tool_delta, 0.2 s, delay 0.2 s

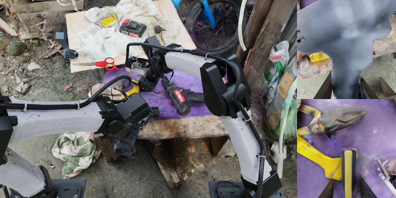R -21 715 552, -40 90 15, 40 2 92, 38. L -78 677 318, 6 95 30, 94 5 -33, 42. Camera 730, 0 83 56, 100 0 0

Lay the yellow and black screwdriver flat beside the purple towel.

R506502500500502499501 L501500500500500500458
